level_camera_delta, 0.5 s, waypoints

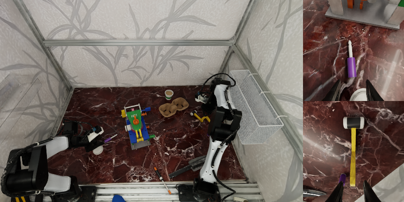R 342 784 538, -1 100 -1, 81 1 58, 34. L -300 845 388, 62 70 36, 50 0 -86, 40. Camera 892, 0 78 63, 100 0 0

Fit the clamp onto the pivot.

R500500500500500500501 L520531516499489502501
